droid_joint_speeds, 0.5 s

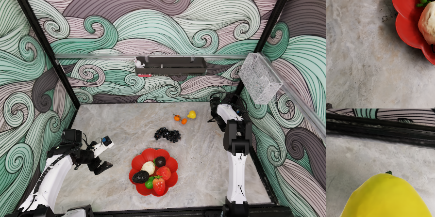R joints -3 140 116 -61 37 77, 482 -435 57, 4 -61 -79, -99 -12 4, 60. L joints 9 67 48 -53 34 59, 247 247 152, 35 -50 -79, -83 -55 -1, 93. Camera -124 9 886, 68 -4 -73, -4 -100 2

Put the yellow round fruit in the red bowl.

[0.05, -0.05, 0.03, -0.11, 0.00, 0.06, 0.80, 0.00, 0.00, 0.00, 0.00, 0.00, 0.00, 0.00]
